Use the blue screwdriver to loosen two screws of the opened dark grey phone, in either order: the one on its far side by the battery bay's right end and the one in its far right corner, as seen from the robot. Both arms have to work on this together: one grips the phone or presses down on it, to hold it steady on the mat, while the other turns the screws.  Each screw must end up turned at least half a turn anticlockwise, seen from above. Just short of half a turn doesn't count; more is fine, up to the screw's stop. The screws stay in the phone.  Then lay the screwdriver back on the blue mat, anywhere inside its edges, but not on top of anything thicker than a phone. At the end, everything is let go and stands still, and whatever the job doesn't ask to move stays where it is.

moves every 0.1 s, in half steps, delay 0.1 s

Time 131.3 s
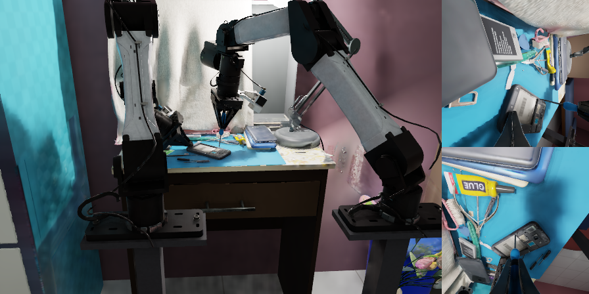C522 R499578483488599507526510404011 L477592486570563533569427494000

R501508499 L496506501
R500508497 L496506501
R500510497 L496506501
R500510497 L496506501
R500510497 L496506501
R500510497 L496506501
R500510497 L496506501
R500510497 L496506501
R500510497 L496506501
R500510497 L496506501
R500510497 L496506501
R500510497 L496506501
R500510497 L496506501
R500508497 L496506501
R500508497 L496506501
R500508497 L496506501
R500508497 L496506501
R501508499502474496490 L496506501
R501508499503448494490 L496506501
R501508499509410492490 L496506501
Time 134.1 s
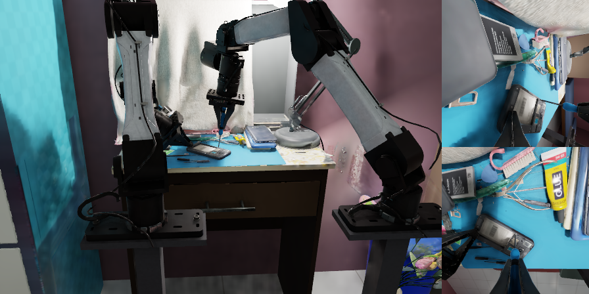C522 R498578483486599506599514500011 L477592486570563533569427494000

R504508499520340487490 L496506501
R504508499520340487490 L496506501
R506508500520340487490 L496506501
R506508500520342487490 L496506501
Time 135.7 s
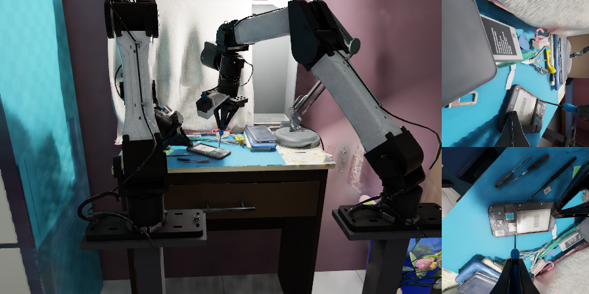C522 R499578483488599505420487559011 L477592486570563533569427494000

R503508506503494497490 L496506501
R501508504503494497490 L496506501
R501508504 L496506501
R503490506 L496506501
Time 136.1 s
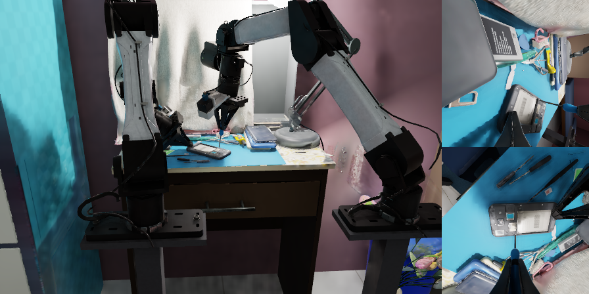C522 R499578483488599505419487557011 L477592486570563533569427494000

R503474506 L496506501
R503460506 L496506501
R501448504 L496506501
R508434500502506509490 L496506501
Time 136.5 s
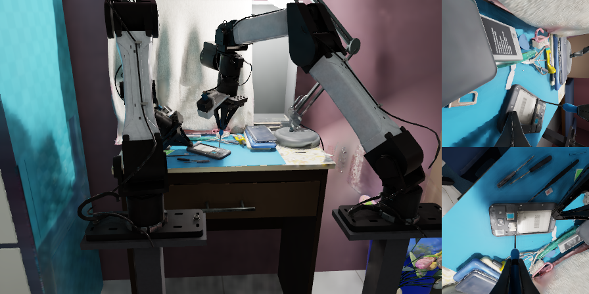C522 R499578483489599503418489557011 L477592486570563533569427494000

R514420498501514518490 L496506501
R516420494499522528490 L496492501
R519412497498530540490 L496478501
R511416500502536547490 L496464501
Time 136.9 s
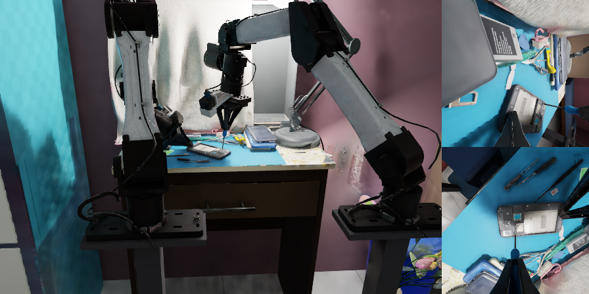C522 R502578481488599498422492562011 L477592486570563533569427494000

R500420508505538553490 L496448501
R491426514508538556490 L489432494
R485428519509538557490 L482416487
R484428521512538557490 L475404479506500500514
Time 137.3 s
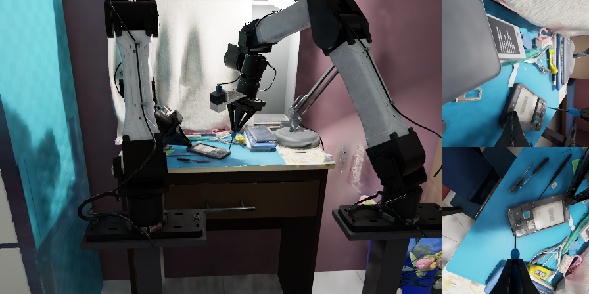C522 R508578477473596494438487577011 L476592485568567531571429498000

R483426523513540559490 L474396475509502498509
R483426523512540557490 L474398469510506496517
R485424528512538557490 L472406463509508495510
R485422530513538559490 L473410459507508493520
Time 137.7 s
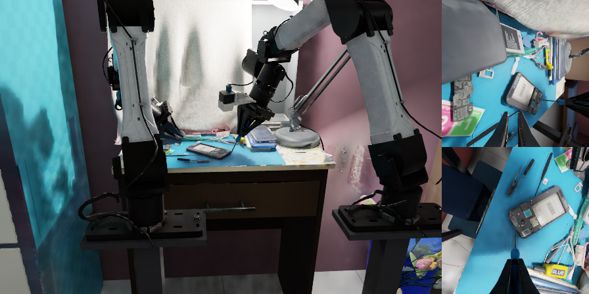C522 R512580474457590497458483589011 L468584482565568533572431500017

R486420532513538559490 L475410455509508492514
R486418532513538559490 L486414461509510492513
R486416535516538559490 L493416469512510492507
R486416535516538559490 L508424482513510491500
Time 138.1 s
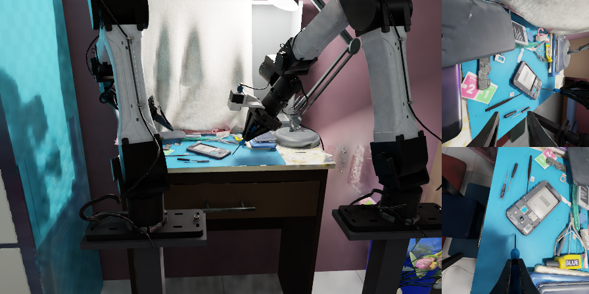C522 R515583473442581504482483597011 L461580476564569532573432501038

R489416535516538559490 L516432488513508491500
R490412539517538557490 L521436494513506491500
R491412541517538557490 L521436499513506491500
R493410542519538556490 L520438501513506491500
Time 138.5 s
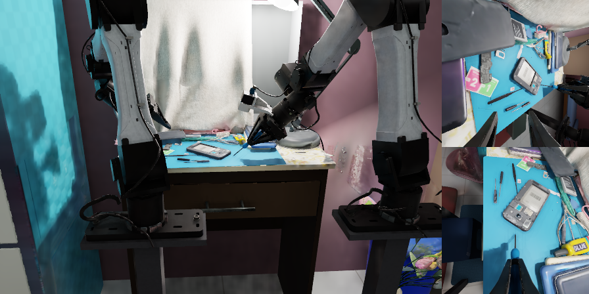C522 R517585471430570514506487599011 L460579474565570531573432500040

R495410542519538556490 L520438501513506491500
R498410542520540555490 L518444502513504491500
R500410544519540553490 L515458505509502492500
R497418547520538552490 L513480502505502493500
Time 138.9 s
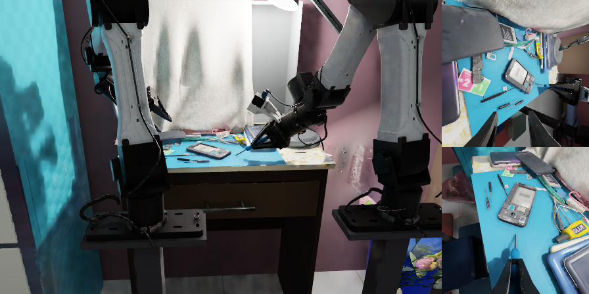C522 R520586469423558526529495596011 L461572474566567533572431496040

R496428549522536550490 L507496502
R492442553524532543490 L503504500
R491456552522530539490 L500506500
R491458552527522529490 L500508500
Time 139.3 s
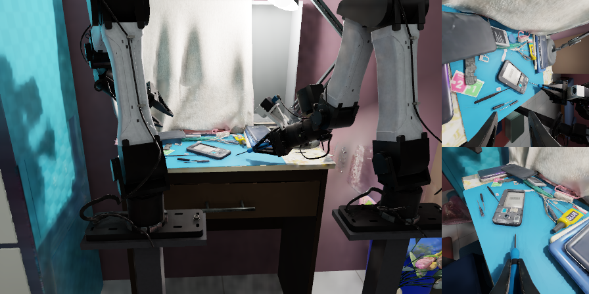C522 R520588469419546538545505589011 L462570475568564534570429494040

R492466548527516521490 L499508501
R494464544526512514490 L499508501
R494468538522510509490 L499508499
R496472534520508506490 L499506499
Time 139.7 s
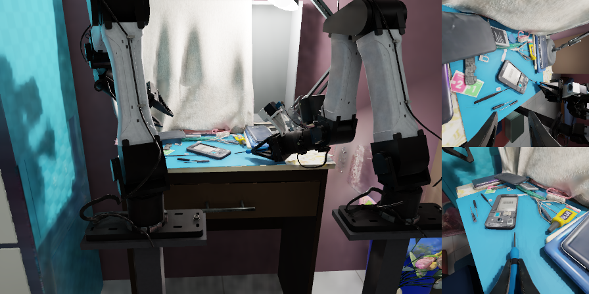C522 R520591471418538544549507587011 L462570475568564534570429494040

R496476531518506505490 L499508499
R496480528517506504490 L499508499
R497484527515506502490 L499506499
R496488525513506502490 L500506500
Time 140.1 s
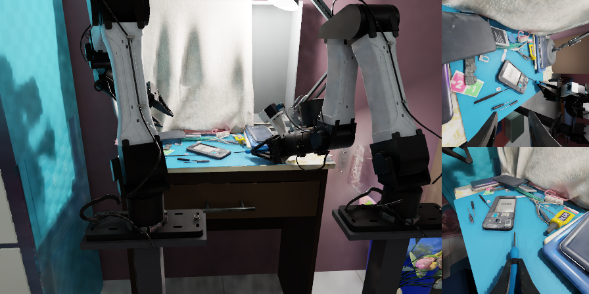C522 R520591472418535545550505587011 L462570475568564534570429494040

R498492524511506500490 L500506500
R498490524510506502490
R499488523508506500490
R499486523506506500490
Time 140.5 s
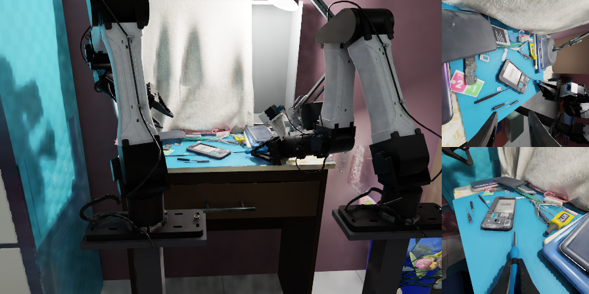C522 R520592473417533546550503587011 L462571474569564534570428495040

R499486523504506499490
R499486523504506499490
R499486523504506499490
R499486520504506499490
R499486520504506499490
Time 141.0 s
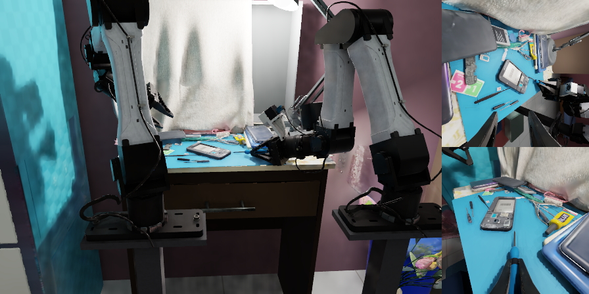C522 R520592473417532546550503587011 L462571474569564534570428495040

R499486520506506500490
R499486520506506500490
R499486514506504500490
R500486511506502500490
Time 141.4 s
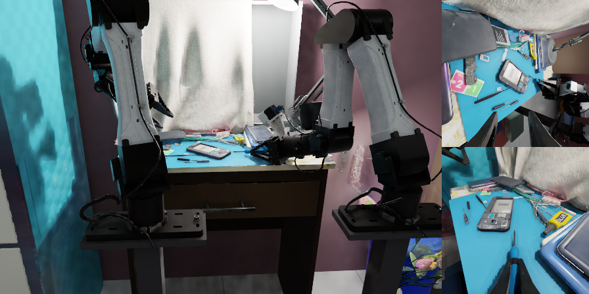C522 R520592474418533547551503586011 L462571474569565534570429495040

R500486508506502500490
R500486506
R498486504507500502490
R497488503506498503490
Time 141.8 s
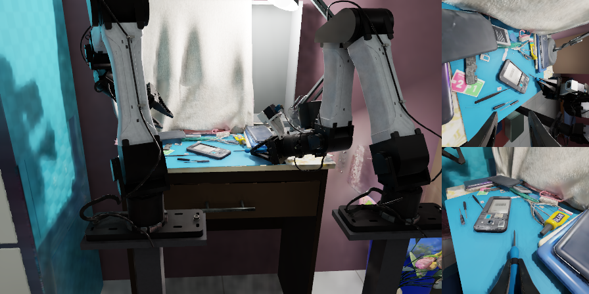C522 R520592475420534549553502585011 L462571474568565533570429495040

R497488500506496503490
R497488500506496503490
R497488500506496503490
R494488500506496503490
R496488501506498503490
R497488500
R497490500
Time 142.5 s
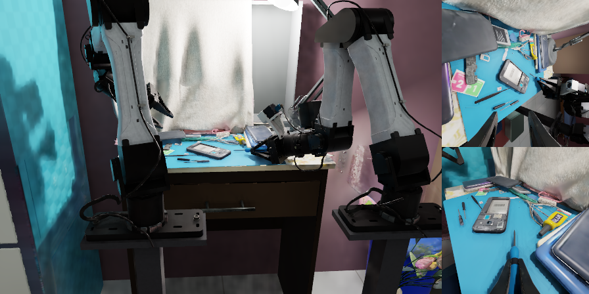C522 R520592475420533550553501585011 L462571474568565533570429495040

R499494499
R497498497
hold
R499500496
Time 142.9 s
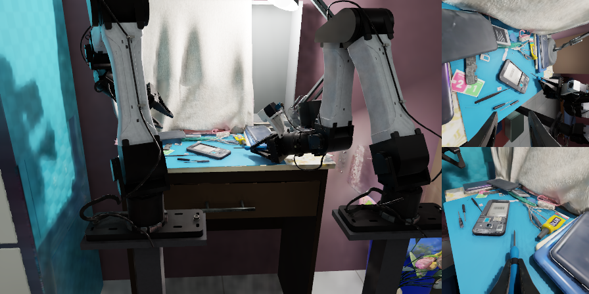C522 R520590476420532550553500585011 L462571474568565533570429495040

R499502496
R500502497
R500502497497498500514
R501502499499500499512
